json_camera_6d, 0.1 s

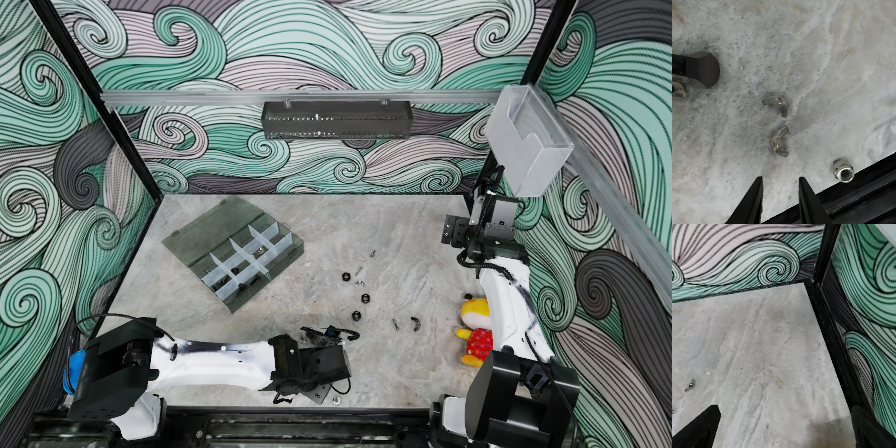R 325 12 799, 16 -17 97, 98 15 -14, 92. L -46 356 768, 16 44 88, 85 39 -35, 25. Camera 866, -1 -64 -76
{"right": {"position": [0.325, 0.012, 0.799], "rotation": [0.128, -0.973, -0.190, 0.978, 0.155, -0.137], "gripper": 0.092}, "left": {"position": [-0.046, 0.356, 0.768], "rotation": [0.497, -0.809, 0.313, 0.853, 0.390, -0.347], "gripper": 0.025}}

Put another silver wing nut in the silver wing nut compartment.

{"right": {"position": [0.325, 0.012, 0.799], "rotation": [0.127, -0.973, -0.190, 0.978, 0.155, -0.137], "gripper": 0.092}, "left": {"position": [-0.046, 0.354, 0.770], "rotation": [0.483, -0.824, 0.298, 0.862, 0.387, -0.327], "gripper": 0.024}}
